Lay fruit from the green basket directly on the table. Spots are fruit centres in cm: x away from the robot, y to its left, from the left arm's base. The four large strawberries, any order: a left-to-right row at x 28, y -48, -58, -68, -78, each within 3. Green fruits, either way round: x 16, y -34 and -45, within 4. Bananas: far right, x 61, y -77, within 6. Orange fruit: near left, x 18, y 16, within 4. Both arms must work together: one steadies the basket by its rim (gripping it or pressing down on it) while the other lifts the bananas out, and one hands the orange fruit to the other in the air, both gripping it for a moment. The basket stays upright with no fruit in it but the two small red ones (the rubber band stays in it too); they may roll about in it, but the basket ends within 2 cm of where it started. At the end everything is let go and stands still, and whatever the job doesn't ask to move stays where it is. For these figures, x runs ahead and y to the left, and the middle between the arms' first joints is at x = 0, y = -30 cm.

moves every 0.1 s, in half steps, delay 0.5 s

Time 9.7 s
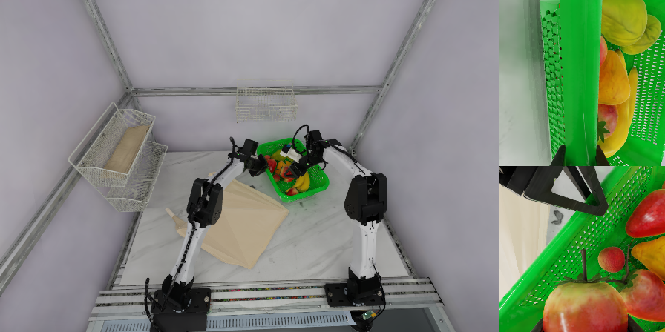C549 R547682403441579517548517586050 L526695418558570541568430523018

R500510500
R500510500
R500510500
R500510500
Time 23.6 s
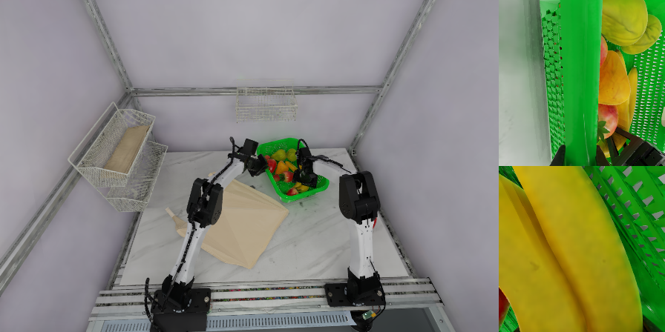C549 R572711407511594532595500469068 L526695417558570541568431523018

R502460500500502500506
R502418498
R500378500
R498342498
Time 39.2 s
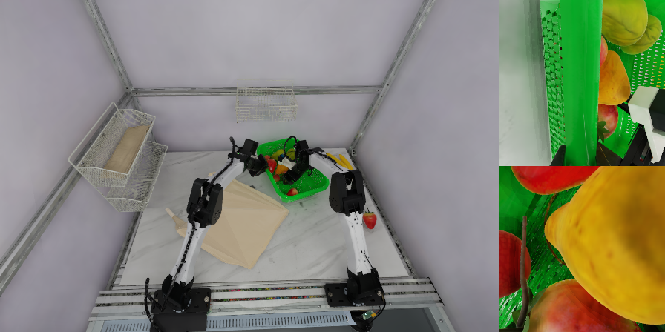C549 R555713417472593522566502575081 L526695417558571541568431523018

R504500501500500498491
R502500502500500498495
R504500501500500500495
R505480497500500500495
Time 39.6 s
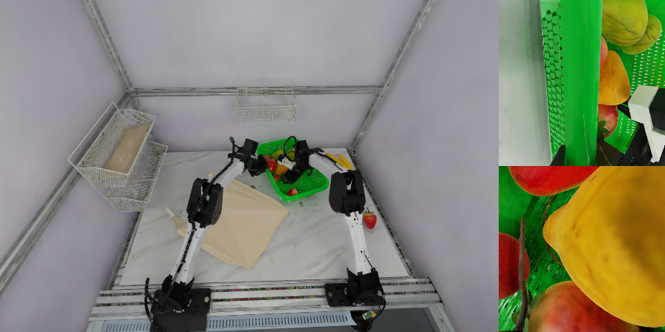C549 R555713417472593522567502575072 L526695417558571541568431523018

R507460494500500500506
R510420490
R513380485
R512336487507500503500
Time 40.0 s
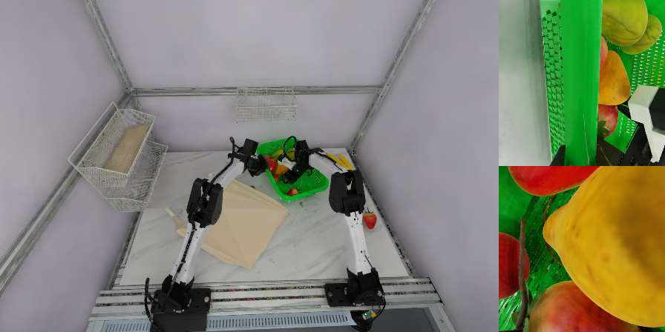C549 R555713417472593522567502575071 L526695417558571541568431523018

R508358490507500505500
R509342484509498504500
R508382482505498505500
R507414482
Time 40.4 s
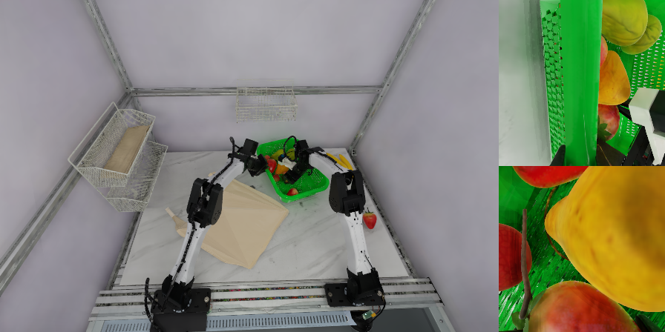C549 R555710416474594520567503574071 L526695417558571541568431523018

R507448482
R507458484
R505456493505498505500
R504454497507498505500
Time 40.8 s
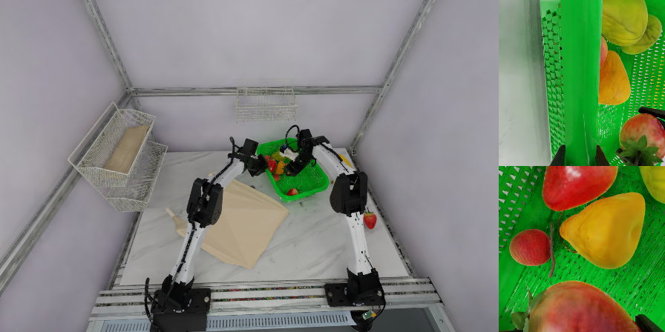C549 R556695417474594523567500574071 L526695417558571541568431523018

R502454500507498505500
R498460500507498505500
R496472501505498505500
R494490499
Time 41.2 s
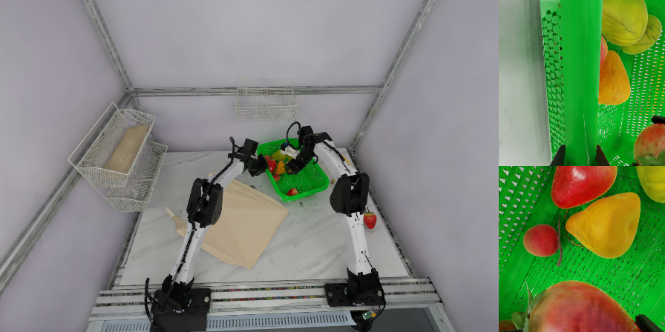C549 R556692414474594521567502574071 L526695417558571541568431523018

R496502499
R498508500
R498508500
R500508502
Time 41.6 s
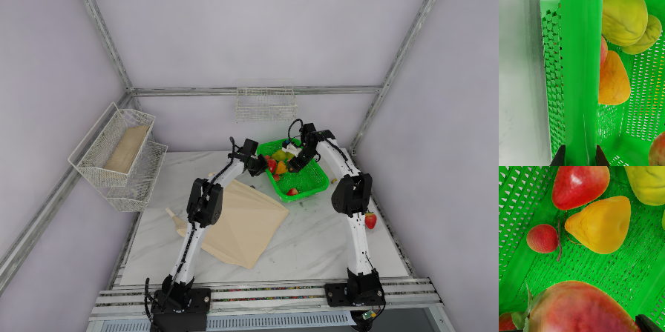C549 R557686415473593524567500575071 L526695417558571541568431523018

R500508502
R500508502
R500508502
R500508502
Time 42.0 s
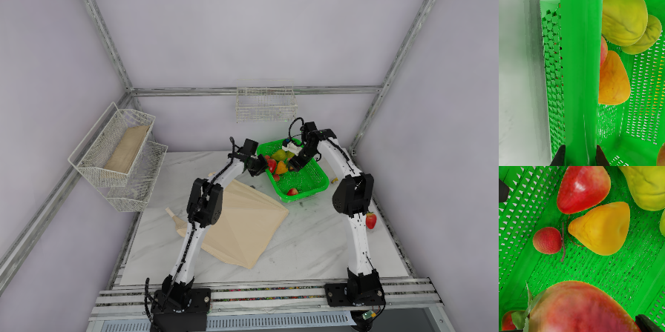C549 R556685414472593524566501575071 L526695417558571541568431523018

R500508502
R500508502
R519500482497500496500
R539494461494500493500
R556486444494500491500
R563460440500500490500
R564444442504498489500
R562448442504498489500
R565466438499498486500
R569482429495498485500
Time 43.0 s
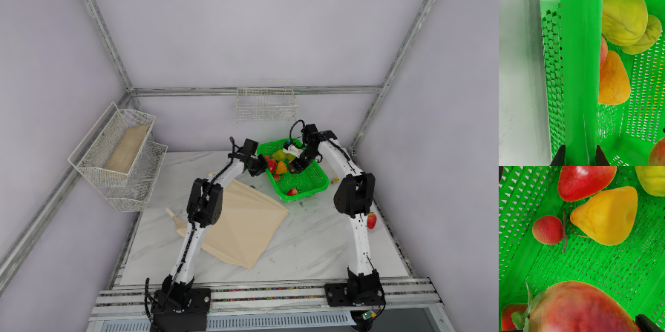C549 R561689409474595518566504575071 L526695417558571541568431523018

R570490426492498483500
R570492424492498483500
R570492424492496483500
R570496422492496483500
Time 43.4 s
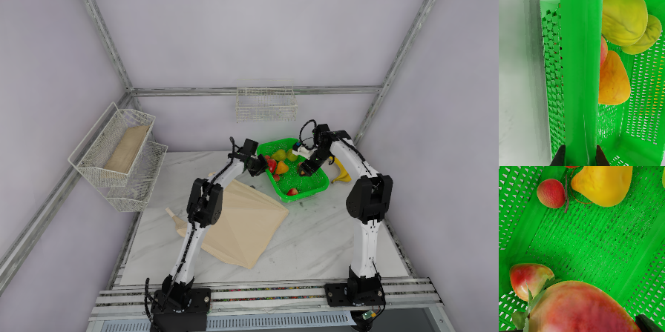C549 R570680401476595519567502575071 L526695417558571541568431523018

R570498422492496483500
R571500420490496484500
R570506422490496484500
R569512420490496482500
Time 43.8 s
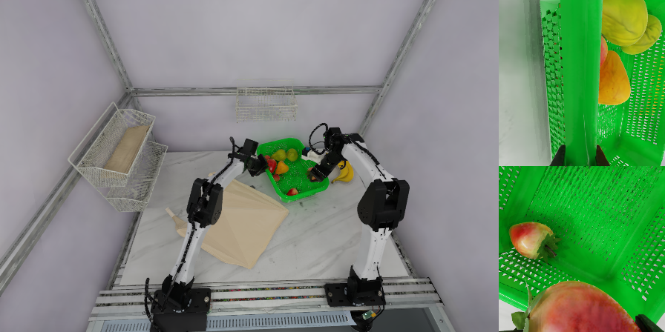C549 R579679393480597516567501575071 L526695417558571541568431523018

R563528421488496482500
R560538426490496482500
R556552437490496484500
R556558444492496483500
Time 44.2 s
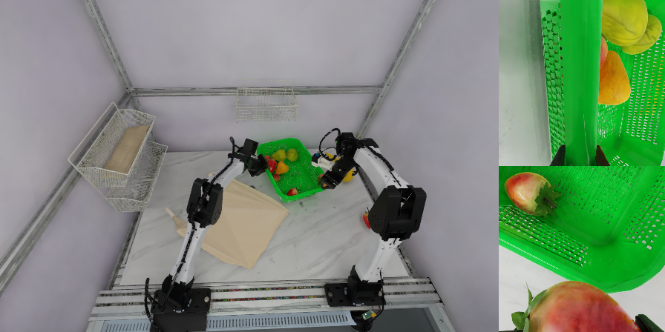C549 R589678383484598514566500575071 L526695417558571541568431523018

R553562450494494483500
R551564453494494483500
R552562455496494482500
R552562455496496482500
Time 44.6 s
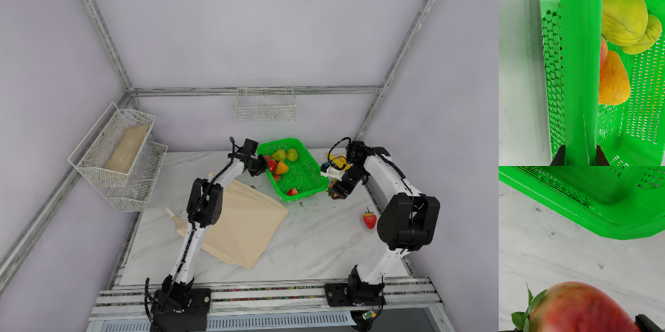C549 R598682372490599508566501575071 L526695417558571541568431523018

R548564457496496482500
R541558463497496484500
R533550471497496486500
R524542479498496488500
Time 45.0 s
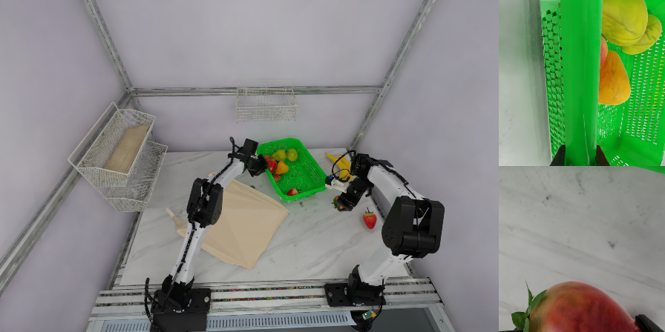C549 R606694364495600503566501575071 L526695417558571541568431523018

R519538482498496488500
R515536483496496491500
R514536479494498491500
R512534477492498493500
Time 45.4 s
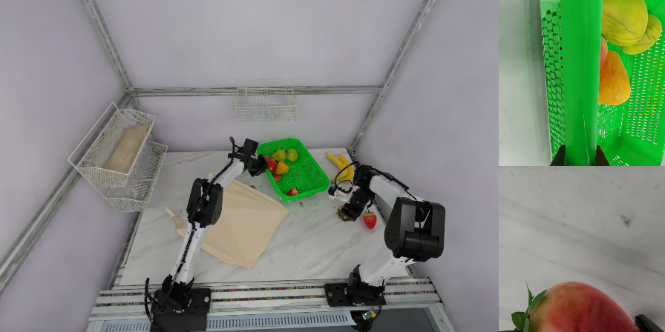C549 R612703358499600502565500576071 L526695417558571541568431523018

R511536475491500494500
R509536476491500494500
R507538474489500494500
R507536474489500494500
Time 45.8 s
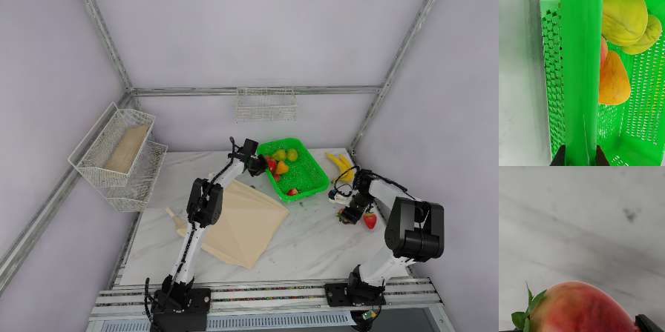C549 R613707359501600504564496577071 L526695417558571541568431523018

R507530474489500494522
R506524472489498494522
R505520473489500496513
R504520471489500496500
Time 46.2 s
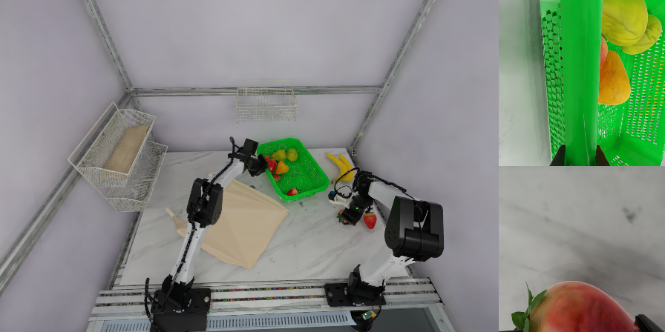C549 R614709359501600505564495576071 L526695417558571541568431523018

R504520471489500496500
R504520471489500496500
R505516474489500496500
R503510485493500497500
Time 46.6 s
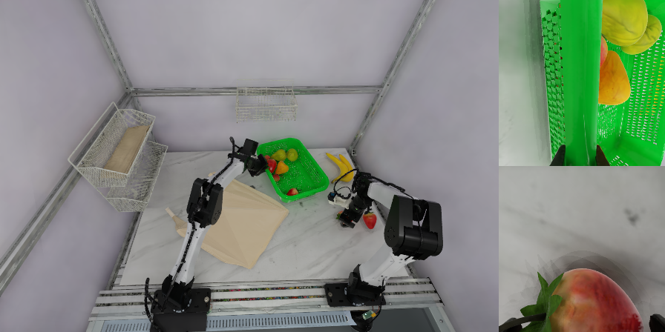C549 R614710359502600505564495577091 L526695417558571541568431523018

R502506489
R500502492
R499500496
hold
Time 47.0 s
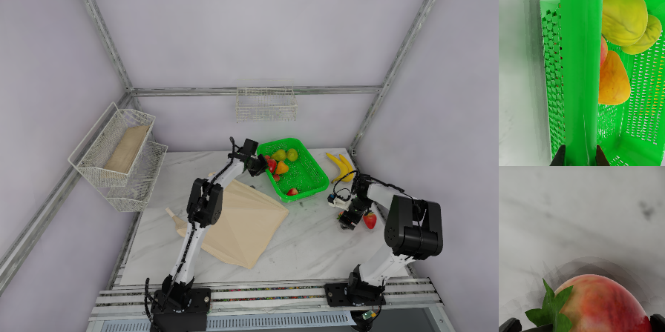C549 R614712357503600503564496577091 L526695417558571541568431523018

hold
R498480500
R496464501
R488430509500502502500
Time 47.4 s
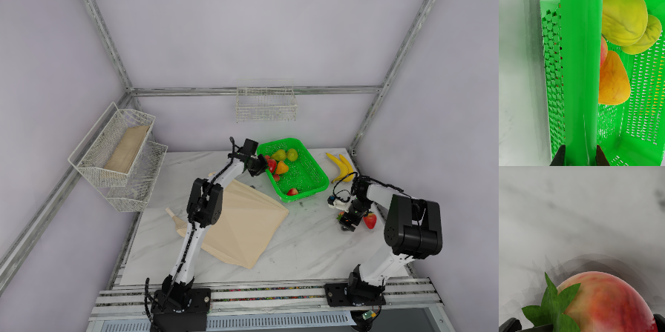C549 R615713356504600501564497577091 L526695417558571541568431523018

R478398523503506504500
R454380544502512512500
R426382548498520519500
R403396547491524526500
R394412542484530530500
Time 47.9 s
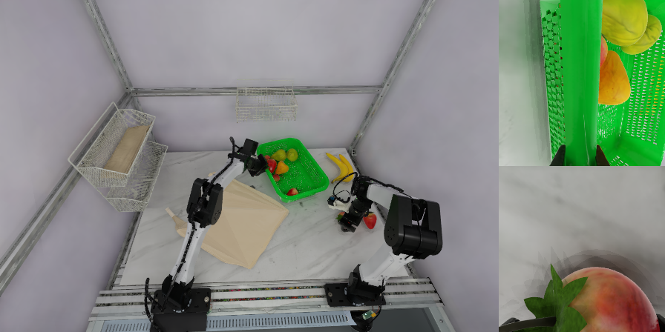C549 R614711355503600498564499577091 L526695417558571541568431523018

R397428536480530531500
R403430532482532530500
R408442527484530530495
R413452524485526528495
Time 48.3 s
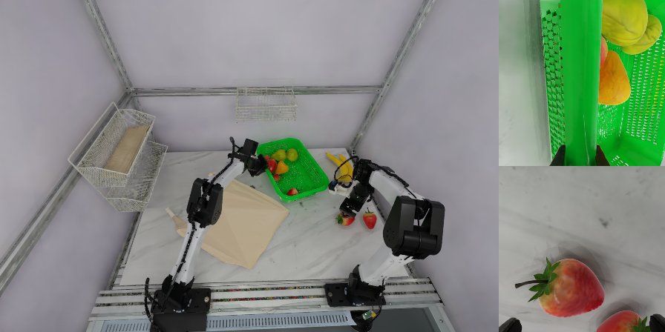C549 R608693366500600504567497574091 L526695417558571541568431523018

R414468526487524527500
R413478532491522526500
R410484537493522526500
R409486543495522527500
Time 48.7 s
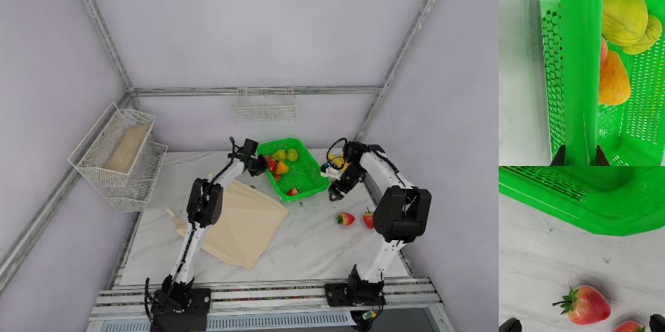C549 R595683375488599499575509565090 L526695417558571541568431523018

R410488547495522527500
R412492547495522527500
R433490532497516523500
R440504525492516522495
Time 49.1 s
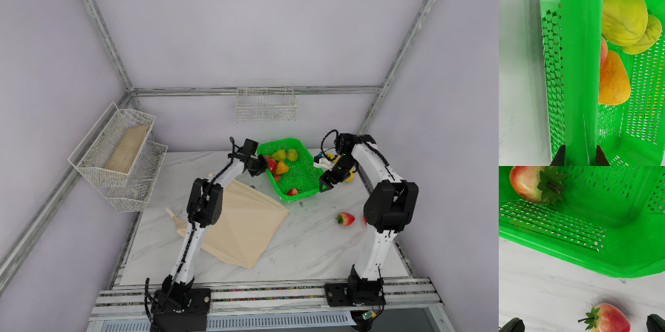C549 R586680380480598497579518558087 L526695417558571541568431523018

R445510522490516520495
R446516525490514519500
R452508516493510516500
R459504510493508514500
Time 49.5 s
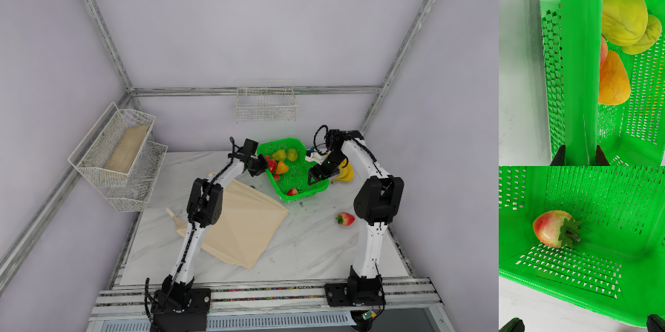C549 R575682388471596497582527550087 L526695417558571541568431523018

R465500509495508513500
R468504511495508513500
R469510507492506512500
R469508508492506512500
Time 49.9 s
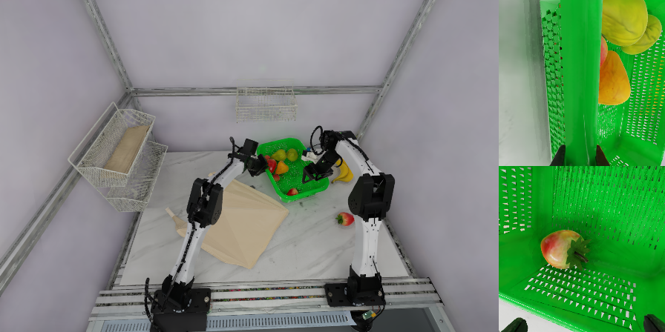C549 R571686391466594494584533544083 L526695417558571541568431523018

R469504508494506511500
R471502506494506511500
R472500504494504511500
R472496504496502511500
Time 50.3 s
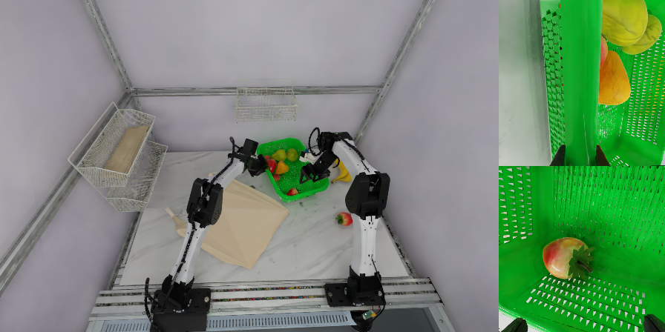C549 R570688392464593492584536540083 L526695417558571541568431523018

R474492503498502511500
R476488501500502510500
R476484501500502510500
R476486501500502508500
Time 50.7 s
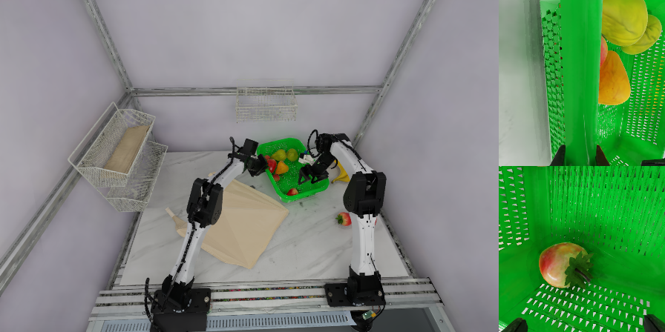C549 R569692392463592489585538536083 L526695417558571541568431523018

R476486501500502508500
R480486500502502508500
R484490501
R492494500
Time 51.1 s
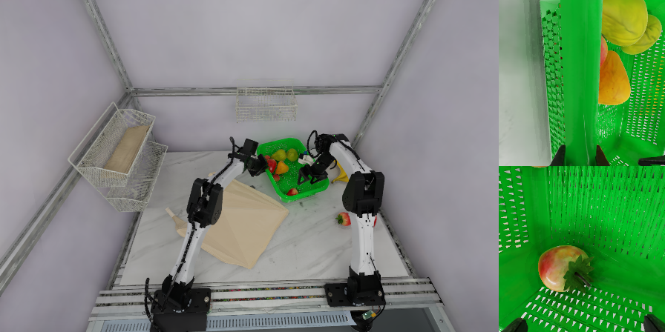C549 R568692393462592488585539536083 L526695417558571541568431523018

R498496502
hold
hold
hold
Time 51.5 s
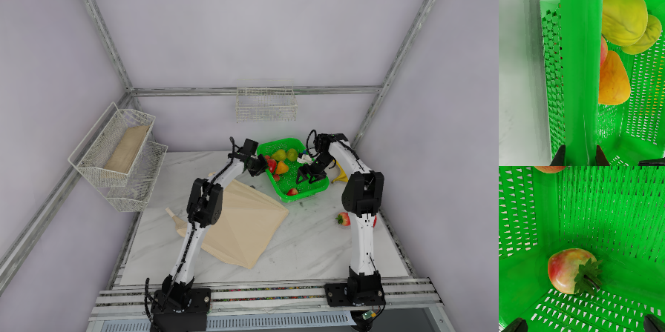C549 R566691393459591488584542535083 L526695417558571541568431523018

hold
R488522492495496497500
R474544485491494496500
R463568477489494494500
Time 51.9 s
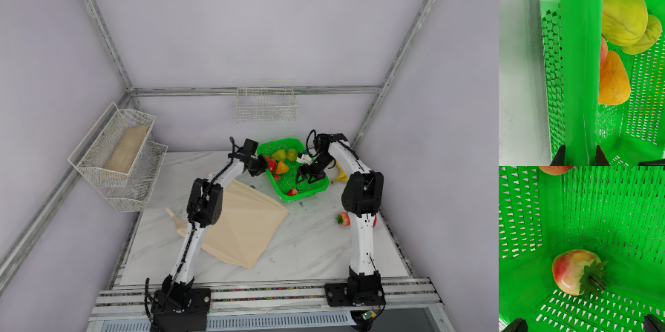C549 R565691393458590488583543535083 L526695417558571541568431523018

R460586476487494495500
R468586484491498494500
R478578494495500495500
R487566499
R492556500
R496546501
R498540500
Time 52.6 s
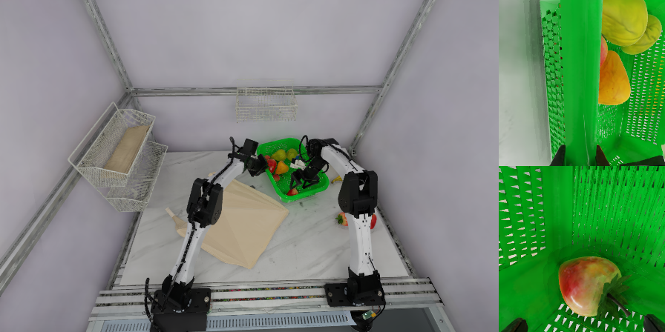C549 R558699388460590482582544536083 L526695417558571541568431523018

R500534498
R501530496
R503528493495500497500
R505528493495500495500
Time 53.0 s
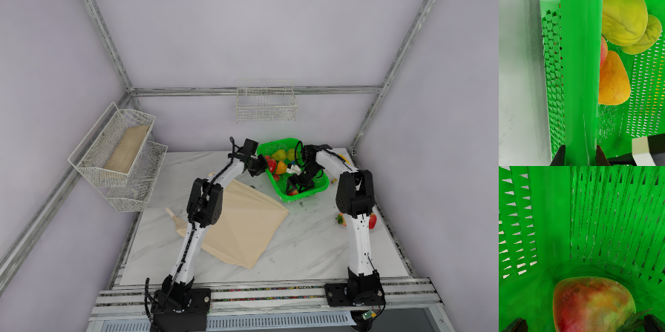C549 R556705388460590483583544536083 L526695417558571541568431523018

R504528491495500495495
R505524493495500497495
R505522493495500497491
R505516497497500496491
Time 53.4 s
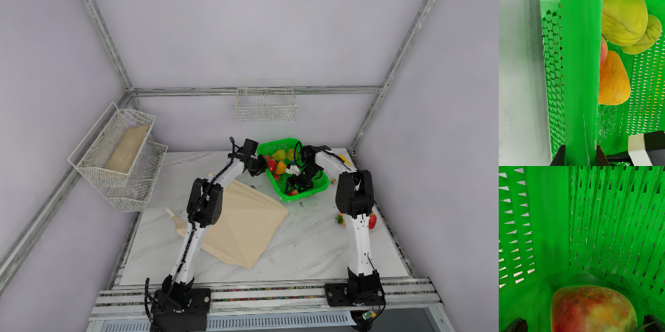C549 R555706389460590484583543536083 L526695417558571541568431523018

R504508499497500496491
R504502499500500498491
R502500502500500498491
R502498502500500498491
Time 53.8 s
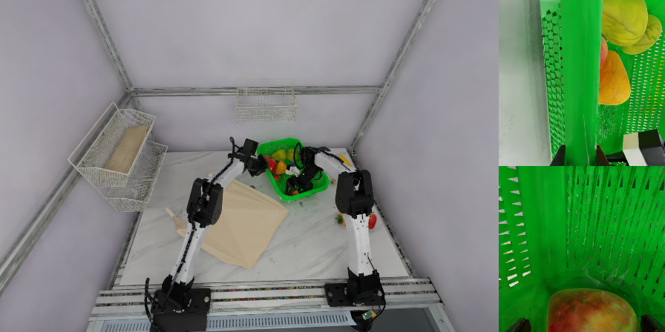C549 R555709388460590483583543535076 L526695417558571541568431523018

R502496502500500500491
R502496500500500500491
R502496500500500500491
R502496500500500500495
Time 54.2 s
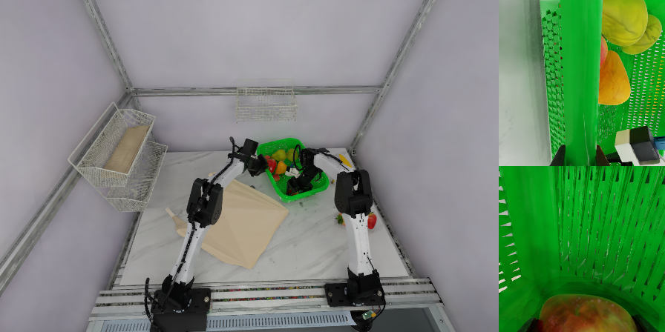C549 R555710388461590482583543535064 L526695417558571541568431523018

R500496500500500500495
R497478507500500500495
R493460514502500500506
R488424523504500501500
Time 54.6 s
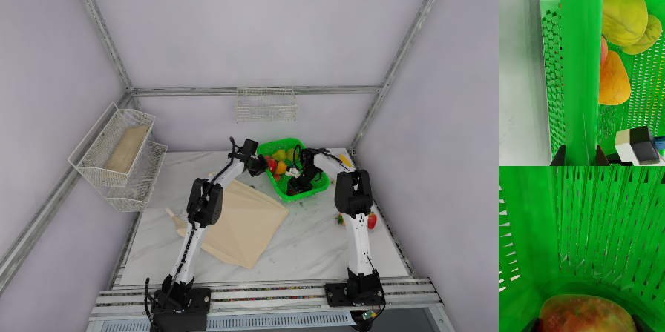C549 R555710388461590482583543535060 L526695417558571541568431523018

R486400521505500503500
R499378515514500507500
R513368501523500512500
R514408489514500509500
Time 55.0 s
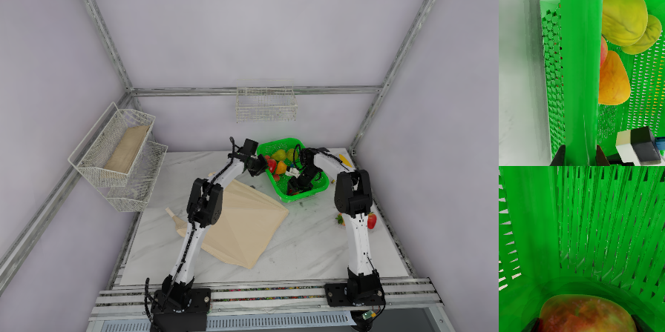C549 R555708389461590482583543535060 L526695417558571541568431523018

R509426492514498509500
R504450497512498508500
R500468500508498509500
R500470500508498509500
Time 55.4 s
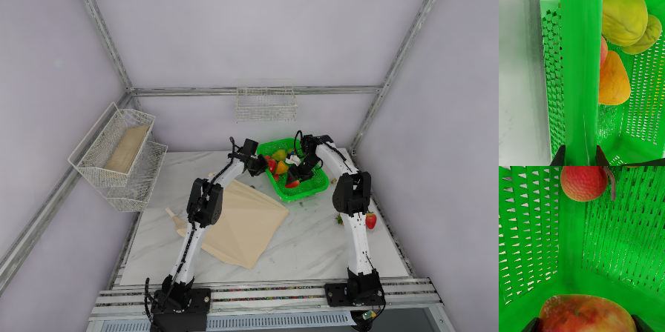C549 R554693394460591489583541538061 L526695417558571541568431523018

R498470500508498509500
R498470500508498507500
R498476500508498507500
R496486501
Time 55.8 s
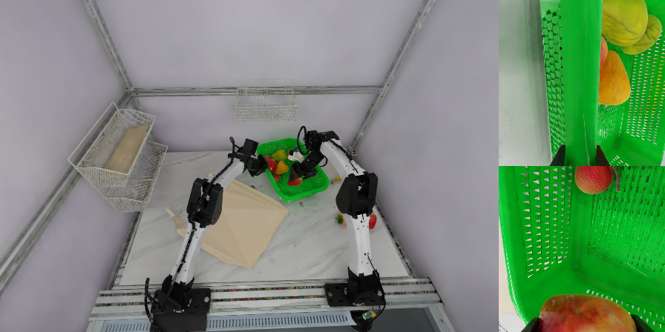C549 R555687393459591491583541539061 L526695417558571541568431523018

hold
R499506504
R499508504
R501508504
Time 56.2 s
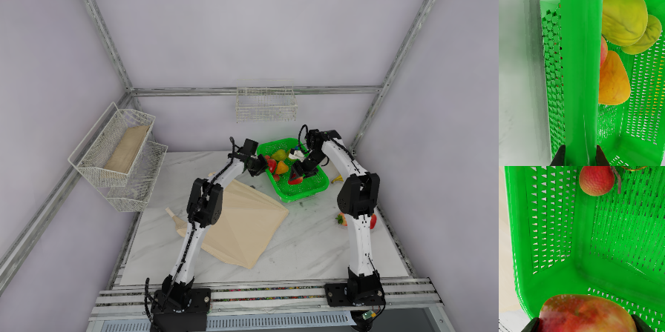C549 R556685393458590493582541540061 L526695417558571541568431523018

R500506502
R500504502
R500504500
hold
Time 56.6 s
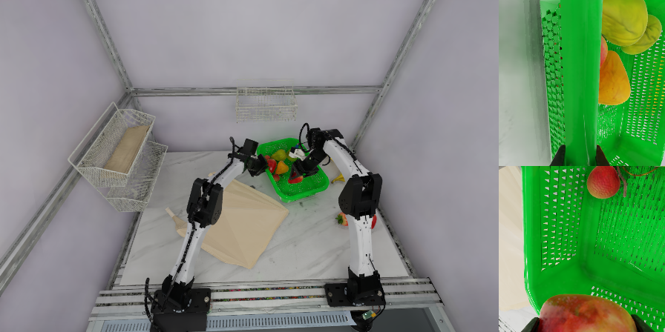C549 R555683393456590494580542542061 L526695417558571541568431523018

hold
hold
R504476481513500501500
R506448462530498506500
